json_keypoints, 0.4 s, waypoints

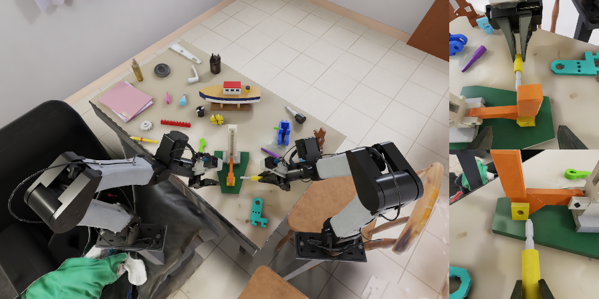R 209 -102 37, 1 86 -51, 100 2 5, 15. L 188 44 91, 7 -87 -49, -99 1 -16, 57. Camera -189 0 857, 53 3 -85, 5 -100 -1
{"right": {"points": [207.4, -205.1, 97.5, 191.5, -101.9, 35.8, 226.0, -101.4, 37.5]}, "left": {"points": [178.9, 148.3, 150.1, 149.4, 44.3, 85.3, 225.6, 43.9, 97.3]}}

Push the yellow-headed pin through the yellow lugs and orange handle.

{"right": {"points": [195.6, -193.9, 91.3, 185.7, -92.8, 26.7, 205.7, -92.7, 26.9]}, "left": {"points": [178.9, 148.3, 150.1, 149.1, 44.3, 85.3, 225.9, 43.9, 97.3]}}
